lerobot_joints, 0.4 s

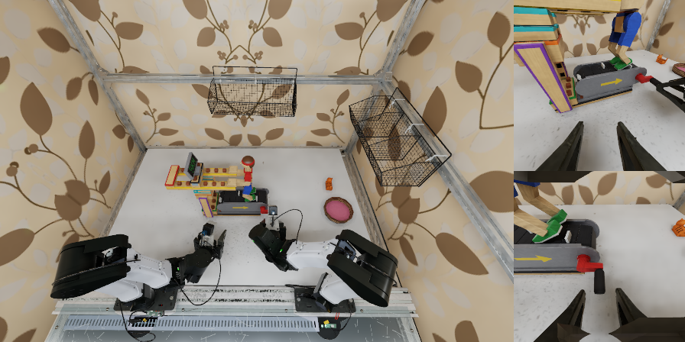R joints 57 82 23 13 46 37, 264 -127 75, 86 0 -51, 0 -100 -1, 43. L joints -72 86 11 51 -50 -19, 214 74 97, 91 -31 -28, -32 -95 -1, 48. Camera -112 -76 867, 63 1 -78, 1 -100 0
{"right_j1.pos": 56.6, "right_j2.pos": 82.3, "right_j3.pos": 23.2, "right_j4.pos": 13.2, "right_j5.pos": 45.9, "right_j6.pos": 37.0, "right_grip.pos": 46, "left_j1.pos": -71.8, "left_j2.pos": 86.4, "left_j3.pos": 10.6, "left_j4.pos": 50.9, "left_j5.pos": -49.7, "left_j6.pos": -19.4, "left_grip.pos": 51}

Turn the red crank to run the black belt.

{"right_j1.pos": 53.3, "right_j2.pos": 87.8, "right_j3.pos": 23.3, "right_j4.pos": 21.6, "right_j5.pos": 44.0, "right_j6.pos": 32.7, "right_grip.pos": 46, "left_j1.pos": -71.8, "left_j2.pos": 86.4, "left_j3.pos": 10.6, "left_j4.pos": 50.9, "left_j5.pos": -49.7, "left_j6.pos": -19.4, "left_grip.pos": 51}
